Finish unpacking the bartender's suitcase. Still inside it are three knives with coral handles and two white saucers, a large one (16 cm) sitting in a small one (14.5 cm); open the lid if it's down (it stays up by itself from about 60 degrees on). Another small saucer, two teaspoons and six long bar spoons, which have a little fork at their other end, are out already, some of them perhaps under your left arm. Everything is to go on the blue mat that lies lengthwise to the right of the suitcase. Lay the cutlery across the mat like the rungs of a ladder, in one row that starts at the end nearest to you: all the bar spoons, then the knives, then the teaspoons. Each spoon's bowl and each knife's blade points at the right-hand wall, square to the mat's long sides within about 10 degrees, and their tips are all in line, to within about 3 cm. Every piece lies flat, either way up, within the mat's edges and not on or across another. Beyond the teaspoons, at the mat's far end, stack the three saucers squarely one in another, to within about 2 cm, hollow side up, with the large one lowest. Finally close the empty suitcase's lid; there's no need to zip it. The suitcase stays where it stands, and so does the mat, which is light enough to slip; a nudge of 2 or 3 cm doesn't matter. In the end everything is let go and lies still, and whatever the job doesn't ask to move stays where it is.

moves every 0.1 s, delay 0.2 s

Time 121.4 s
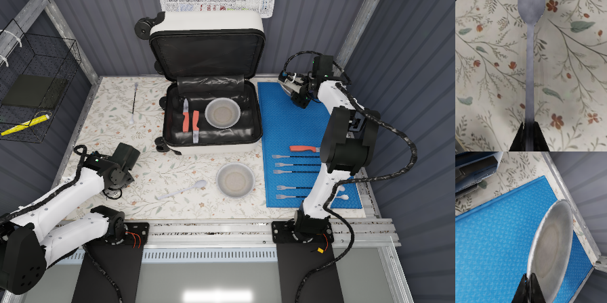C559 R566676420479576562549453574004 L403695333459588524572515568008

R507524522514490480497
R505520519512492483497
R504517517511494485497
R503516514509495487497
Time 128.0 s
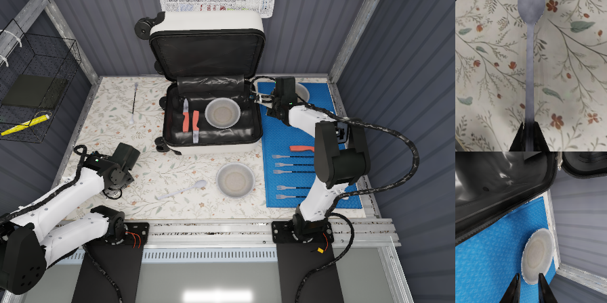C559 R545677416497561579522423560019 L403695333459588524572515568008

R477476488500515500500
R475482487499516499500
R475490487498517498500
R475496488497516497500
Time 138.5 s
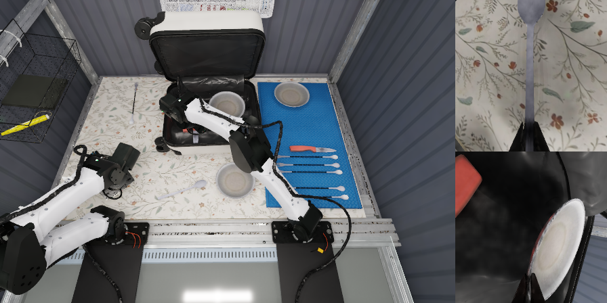C559 R489684401544564564546423545004 L403695333459588524572515568008

R544455497495493496497
R547470503494495498497
R545482505493496500497
R526490504494496502497
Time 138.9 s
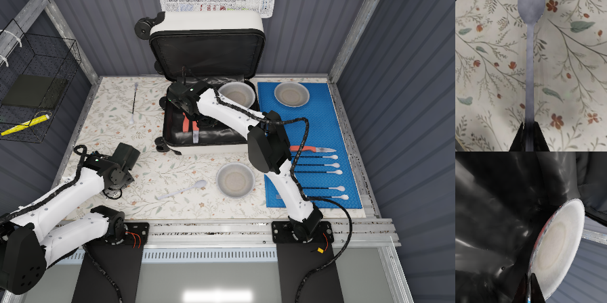C559 R500669399543563564536423552004 L403695333459588524572515568008

R523492504495495504497
R525492505496494505497
R533492504495493505497
R526489507498495506497
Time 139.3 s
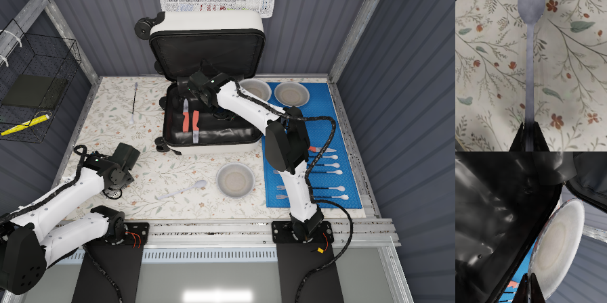C559 R514666400545566561533425557004 L403695333459588524572515568008

R525489511499493507497
R524494513500491507497
R528499513498489507497
R520496514500491507497
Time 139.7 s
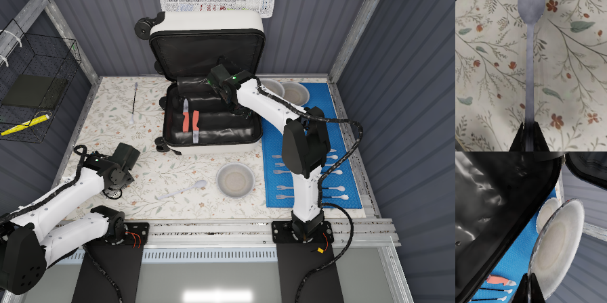C559 R526665401543569558532428562004 L403695333459588524572515568008

R518495519502490508497
R517498522503487508497
R522502524503485509497
R516498523504488508497
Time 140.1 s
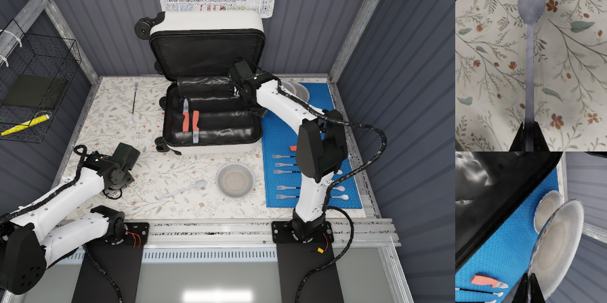C559 R538667403539572557529431566004 L403695333459588524572515568008

R513498528506486508497
R510499532507483509497
R513503534507481509497
R509498531508484509497
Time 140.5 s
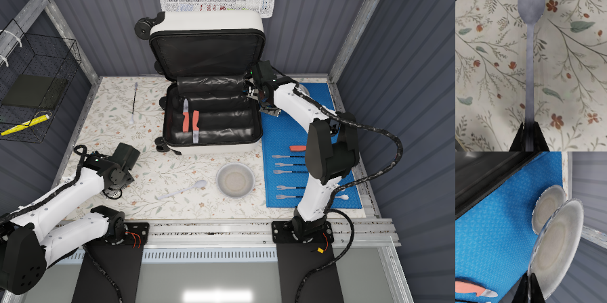C559 R549671407533575558525434571004 L403695333459588524572515568008

R508498534510483508497
R505500537510482508497
R508505540510480508497
R506504536509483507497
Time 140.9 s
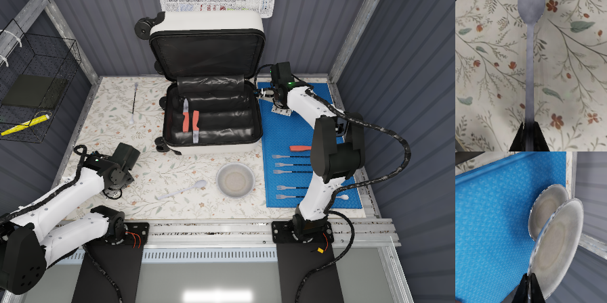C559 R558676412525576560520435574004 L403695333459588524572515568008

R506512536507483507497
R504517537506481506497
R506520540506480507497
R507518540506481507497
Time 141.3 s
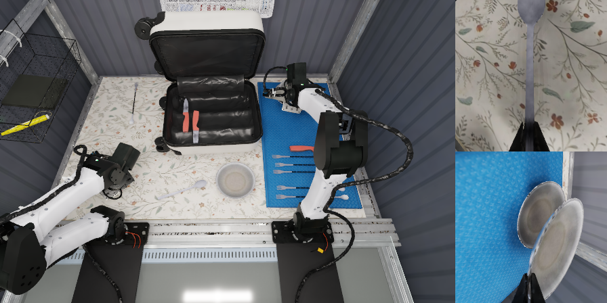C559 R567680418518576563514435574004 L403695333459588524572515568008

R506511540507482506497
R500500540508483506497
R493492536510486506497
R489493529510489506497
